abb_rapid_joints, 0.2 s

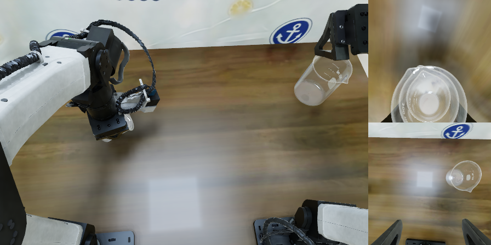R joints -10 77 94 -84 -8 -11, 273 -254 281, 41 6 -91, 5 -100 -4, 78. L joints -13 90 59 -58 -1 59, 259 172 61, 3 2 -100, -95 -30 -3, 51. Camera -5 45 608, 43 -6 -90, -8 -100 3
T_ROB_R: MoveAbsJ [-10.2,77.0,94.1,-83.6,-8.0,-11.1], vmax, fine, tool0;
T_ROB_R: g_MoveTo 77.6;
T_ROB_L: MoveAbsJ [-13.2,89.8,58.8,-57.7,-1.3,59.5], vmax, fine, tool0;
T_ROB_L: g_MoveTo 50.8;

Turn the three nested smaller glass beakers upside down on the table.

T_ROB_R: MoveAbsJ [-6.6,78.6,88.0,-79.2,-15.4,-7.5], vmax, fine, tool0;
T_ROB_R: g_MoveTo 60.7;
T_ROB_L: MoveAbsJ [-18.5,92.4,59.4,-63.0,-9.8,54.7], vmax, fine, tool0;
T_ROB_L: g_MoveTo 45.0;
